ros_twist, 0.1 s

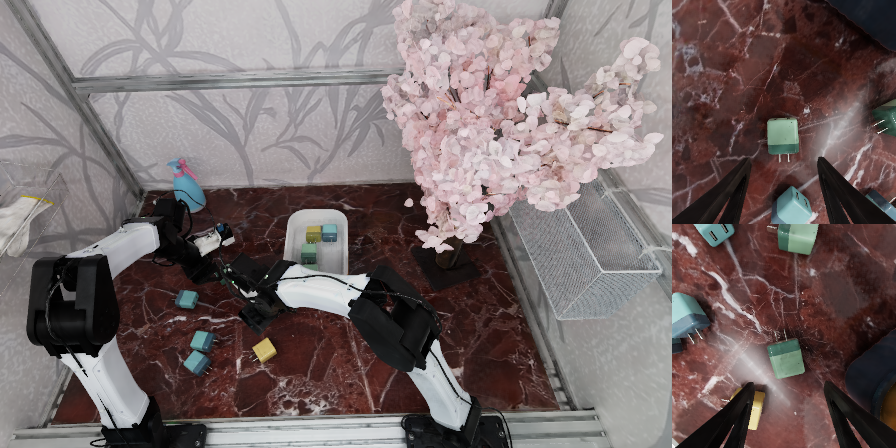R 269 101 63, 25 27 -93, 76 -65 1, 74. L 395 250 67, 21 -31 -93, -83 -56 0, 67. Camera -122 -76 873, 63 0 -78, -3 -100 -2

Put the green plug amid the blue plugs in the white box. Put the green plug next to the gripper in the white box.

right_twist: {linear: {x: -0.004, y: -0.002, z: -0.002}, angular: {x: 0.00, y: 0.00, z: 0.00}}
right_gripper: {position: 0.074}
left_twist: {linear: {x: 0.000, y: 0.000, z: 0.000}, angular: {x: 0.00, y: 0.00, z: 0.00}}
left_gripper: {position: 0.068}
